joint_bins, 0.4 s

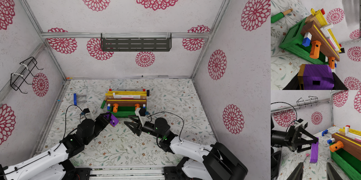R joints 42 70 21 47 -23 12, 225 -13 220, 42 91 -3, 88 -42 -21, 42. L joints -43 55 25 7 -16 -70, 268 112 180, 84 -41 -37, 9 -56 82, 53. Camera -117 -51 881, 64 0 -77, -1 -100 -1

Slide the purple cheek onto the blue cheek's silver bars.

128 128 128 128 128 128 118 124 130 127 138 127 114 34
